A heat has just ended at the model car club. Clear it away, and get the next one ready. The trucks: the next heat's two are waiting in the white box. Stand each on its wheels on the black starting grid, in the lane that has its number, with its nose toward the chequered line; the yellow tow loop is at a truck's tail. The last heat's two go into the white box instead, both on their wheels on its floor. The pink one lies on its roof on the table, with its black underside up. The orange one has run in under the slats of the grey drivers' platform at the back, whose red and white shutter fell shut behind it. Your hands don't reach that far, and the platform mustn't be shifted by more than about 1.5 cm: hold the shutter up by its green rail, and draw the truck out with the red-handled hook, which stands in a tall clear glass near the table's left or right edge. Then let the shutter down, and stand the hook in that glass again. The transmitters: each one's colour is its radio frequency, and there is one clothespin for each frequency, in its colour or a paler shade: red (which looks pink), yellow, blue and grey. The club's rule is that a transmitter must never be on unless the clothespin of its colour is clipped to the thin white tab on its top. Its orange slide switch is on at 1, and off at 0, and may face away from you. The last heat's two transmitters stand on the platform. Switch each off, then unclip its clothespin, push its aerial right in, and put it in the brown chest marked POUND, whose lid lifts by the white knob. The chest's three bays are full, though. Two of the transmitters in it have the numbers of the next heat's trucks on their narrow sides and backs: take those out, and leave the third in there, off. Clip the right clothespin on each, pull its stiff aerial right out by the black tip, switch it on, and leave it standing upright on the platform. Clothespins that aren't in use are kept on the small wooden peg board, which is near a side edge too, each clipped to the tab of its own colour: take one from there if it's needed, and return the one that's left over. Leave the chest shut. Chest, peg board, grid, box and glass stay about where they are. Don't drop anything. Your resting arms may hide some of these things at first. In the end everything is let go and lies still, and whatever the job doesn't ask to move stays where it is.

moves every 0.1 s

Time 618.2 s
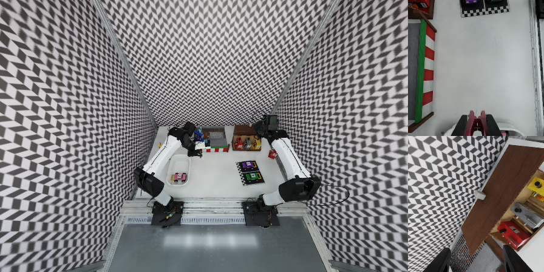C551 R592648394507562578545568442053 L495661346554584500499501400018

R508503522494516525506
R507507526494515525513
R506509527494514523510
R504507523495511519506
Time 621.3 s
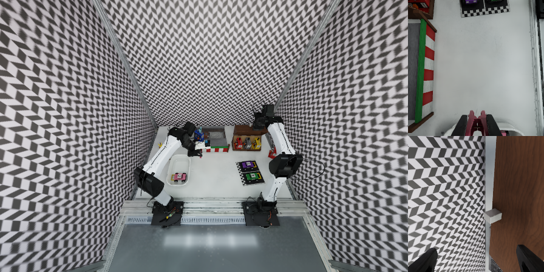C551 R596656415501570571498571430080 L495661346554584500499501400018

R500522506
R499521497
R498520490
R497518478
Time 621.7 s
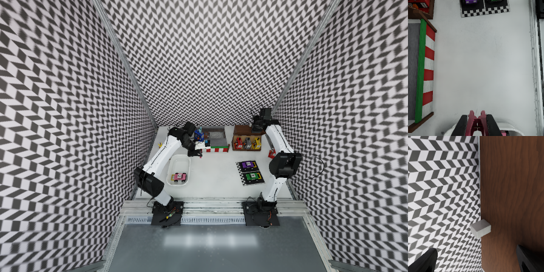C551 R597663415502571571498571429080 L495661346554584500499501400018

R496516467
R496525462
R496530463
R496535468
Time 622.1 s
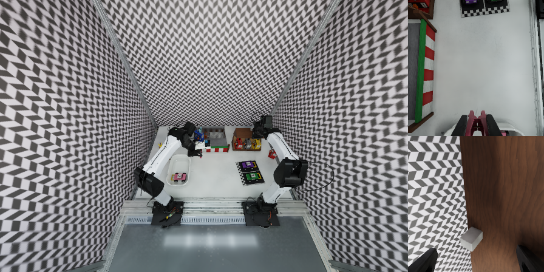C551 R596669404502571571497571430080 L495661346554584500499501400018

R496537473
R496535474
R496529474
R496520472505500499500
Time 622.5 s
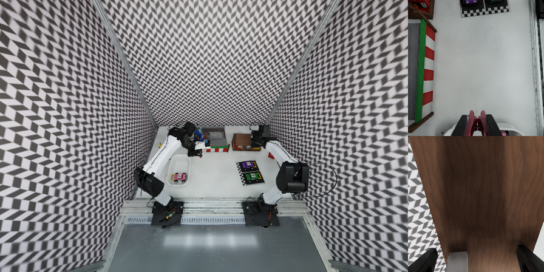C551 R596684394502575566497566425080 L495661346554584500499501400018

R496512472507500499500
R496513474507500499500
R496518477505500499500
R497513485504500499500
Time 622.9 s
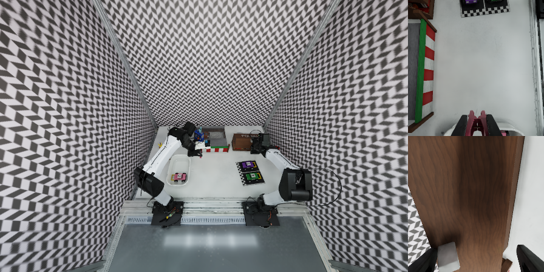C551 R596692385502573568497568427080 L495661346554584500499501400018

R497513489504500499500
R497512492505500499500
R497513491504500499500
R497510492503500499500
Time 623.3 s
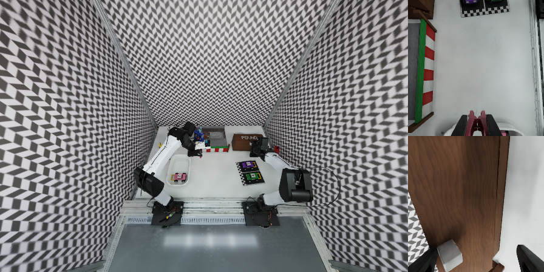C551 R596697383503573569497569427080 L495661346554584500499501400018

R497507494503500499500
R497506495503499499500
R497508494
R497508494
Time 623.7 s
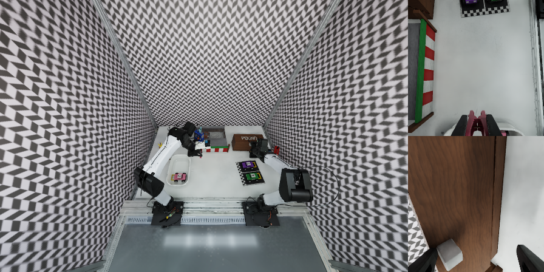C551 R596699382503571570497570429080 L495661346554584500499501400018

R497509494
R497511494
R497513494
R497512494
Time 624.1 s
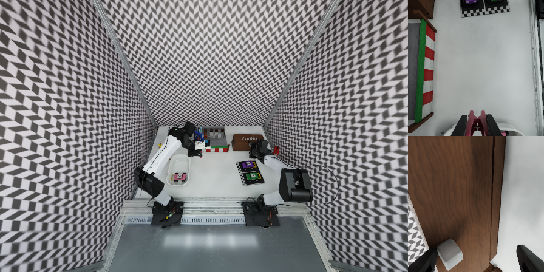C551 R596700382503570571497571430080 L495661346554584500499501400018

R497510494
R497508494
R497507494
R497508494
R497508494
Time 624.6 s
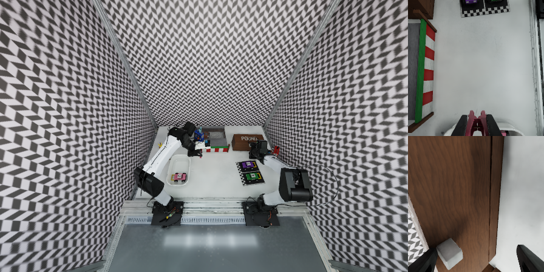C551 R596701382503570571497571430080 L495661346554584500499501400018

R497506494
R498505495
R498505495
R498504495
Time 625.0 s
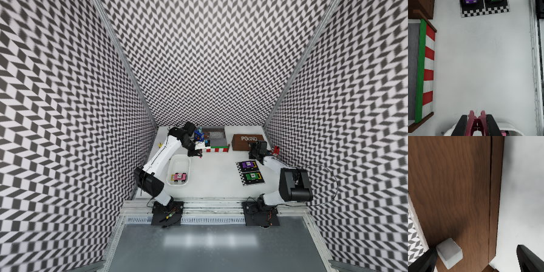C551 R595702382503569572497572431080 L495661346554584500499501400018

R498504495
R498504495
R498504495
R498504495
R498504495
R498504496
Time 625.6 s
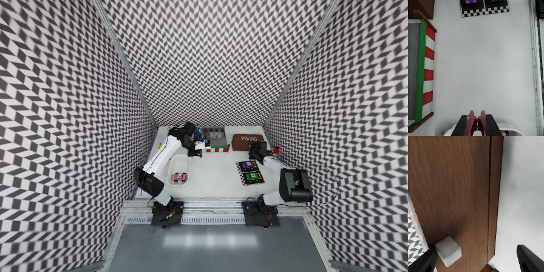C551 R595701382503569572498572431080 L495661346554584500499501400018

R499504497
R500504497
R500504498
R500503498
R500503499
R500502499
R500502499
R500503499
R500502499
R500502499
R500502499
R500502499
R500502499
R499492492
R498483485
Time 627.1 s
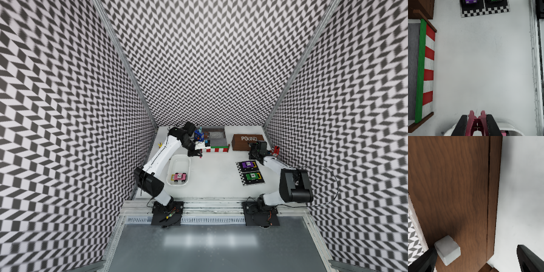C551 R595701380503571571498571429081 L495661346554584500499501400018

R501476481499499497500
R506471482501499493500
R516467494505497486500
R525463504509496480500
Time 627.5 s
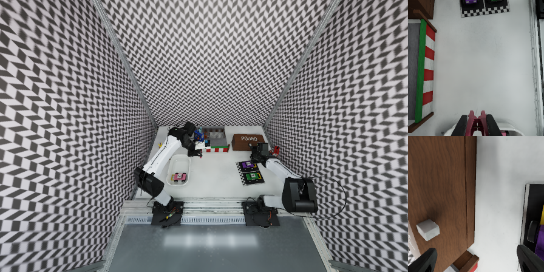C551 R594701370503578563506563422081 L495661346554584500499501400018

R534462510512495475500
R539461513513495473500
R541460514515495471500
R541460515515495470500
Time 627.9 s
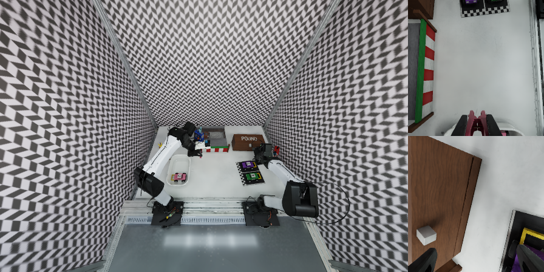C551 R602699367513577562526558423081 L495661346554584500499501400018

R541461516516494469500
R542460518517494469500
R543460519519494468500
R543460521519494468500
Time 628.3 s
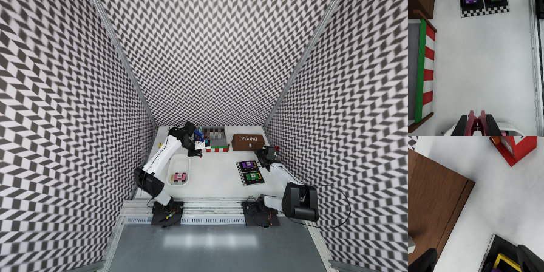C551 R611701365524574563547547426081 L495661346554584500499501400018

R543462522520494467495
R543462523521493467495
R543465523521493467494
R543468523521493466500
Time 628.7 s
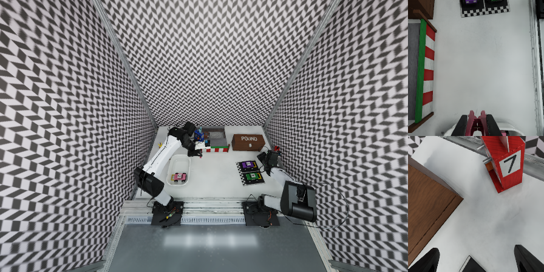C551 R621706363534566567565535432075 L495661346554584500499501400018

R543471524521493466495
R542471524522492466500
R540467526523492467495
R536460528524492469500
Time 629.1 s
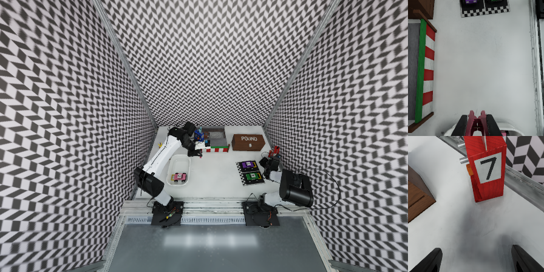C551 R630716360541560569577517439069 L495661346554584500499501400018

R533454529525492471500
R526447529525494476500
R523448527524496479500
R521450525523497481500
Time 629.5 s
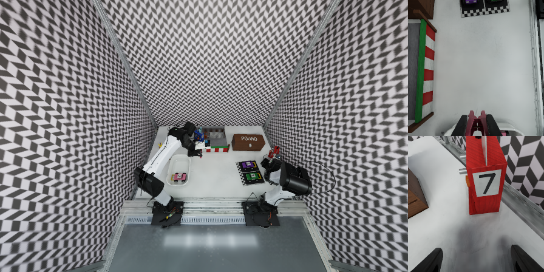C551 R634716362544550575584508446068 L495661346554584500499501400018

R522457521521498482500
R521460517520498484500
R520459517520498484500
R520457518520498484500
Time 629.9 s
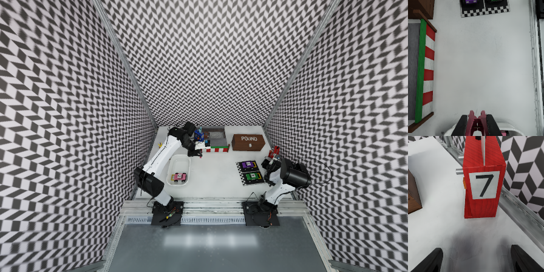C551 R637718363544546577586503449068 L495661346554584500499501400018

R519458518519499484500
R518458516519499486500
R516457516519500488500
R514456515518501490500
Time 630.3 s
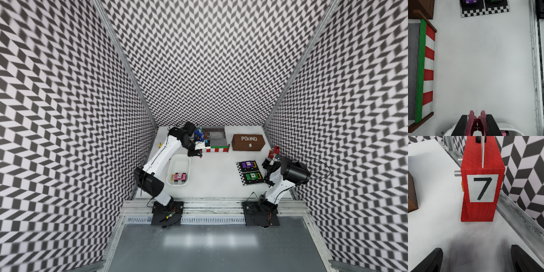C551 R638718363545543579587499451068 L495661346554584500499501400018

R513457515518501491500
R512458515517501491500
R512459514517501492500
R512462513516502492500
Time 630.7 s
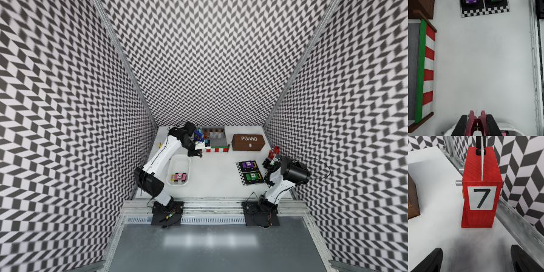C551 R639716364546538580587499451068 L495661346554584500499501400018

R510466512514501493500
R508470511512501494500
R506477508509501496500
R503484505506501497500
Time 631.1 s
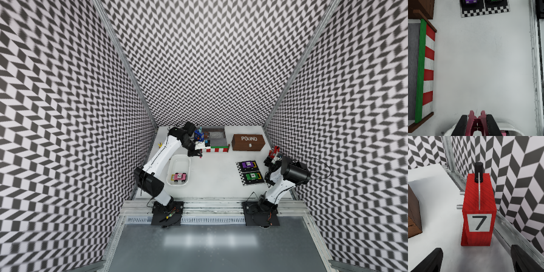C551 R641710367547530583587499451068 L495661346554584500499501400018

R502490502504501498500
R501493501
R501496500
R500499500
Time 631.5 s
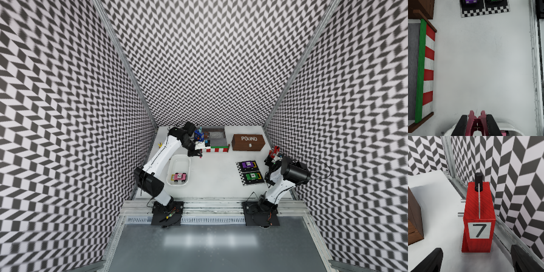C551 R641708367548526584587499451068 L495661346554584500499501400018

hold
hold
R506504506
R510507512500501501500
R513509517
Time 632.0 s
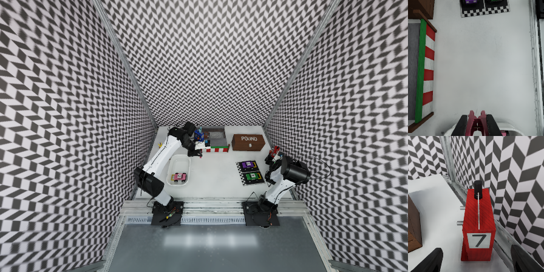C551 R643706370548524584587500450068 L495661346554584500499501400018

R512515517
R511515514497501502500
R509515513496501502500
R505516507496501503500
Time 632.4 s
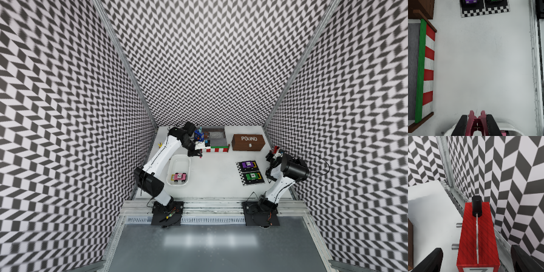C551 R647706376549521584586500450068 L495661346554584500499501400018

R502518502495501503500
R500520497494500503500
R499519497494500503500
R499518497495500503500
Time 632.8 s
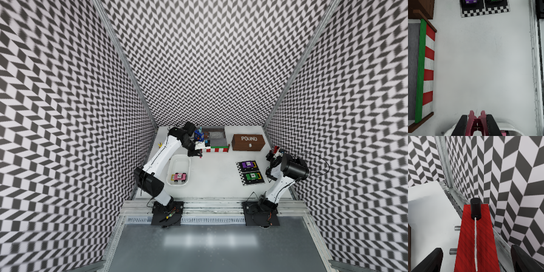C551 R648706376550522584586500449068 L495661346554584500499501400018

R498518498495500503500
R499515498495500503500
R499509499497500502500
R500503499499500501460
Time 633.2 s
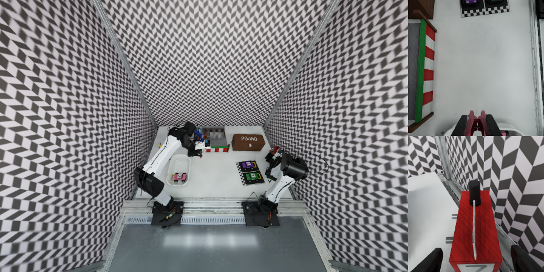C551 R647710376549527583586500449059 L495661346554584500499501400018

R500500500500500500460
R500499501500500500460
R500499501500500500467
R500499500500500500467
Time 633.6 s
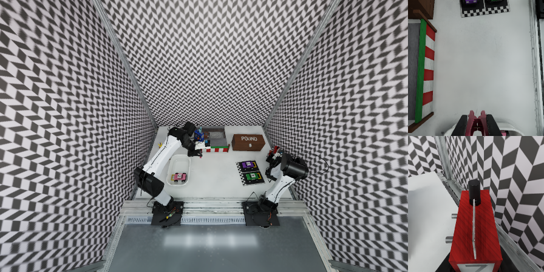C551 R647711376549527583586500449034 L495661346554584500499501400018

R500499500500500500467
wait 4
R498485497
R496470493
R496472493
